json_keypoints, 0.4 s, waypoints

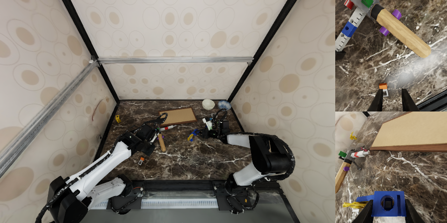R 343 -166 74, 43 76 -49, 49 -65 -59, 40. L 203 174 135, 28 -14 -95, -56 -82 -5, 28. Camera -55 64 799, 63 -1 -77, -1 -100 0
{"right": {"points": [292.0, -257.6, 132.3, 328.6, -146.7, 91.7, 357.7, -185.3, 56.4]}, "left": {"points": [169.5, 190.8, 248.7, 189.3, 154.7, 133.5, 216.3, 194.1, 135.7]}}

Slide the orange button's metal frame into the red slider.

{"right": {"points": [292.7, -256.8, 110.0, 338.3, -153.9, 67.0, 349.7, -165.7, 55.6]}, "left": {"points": [163.8, 224.0, 230.7, 164.4, 197.3, 111.4, 186.9, 237.8, 111.5]}}
